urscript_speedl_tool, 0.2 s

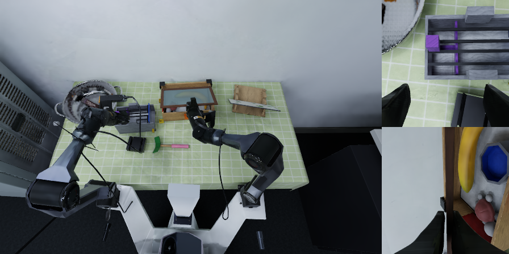R 10 773 516, -24 42 88, 3 90 -42, 5. L -309 760 432, -5 88 46, 100 1 8, 69. Camera 938, 2 89 46, 100 -2 0

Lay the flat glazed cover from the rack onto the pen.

speedl(in_tool([-0.002, 0.012, 0.005, 0.01, 0.00, -0.04]), a=5) # right
rq_move(255) # right
speedl(in_tool([-0.001, -0.009, -0.007, 0.01, 0.03, -0.01]), a=5) # left
rq_move(78) # left
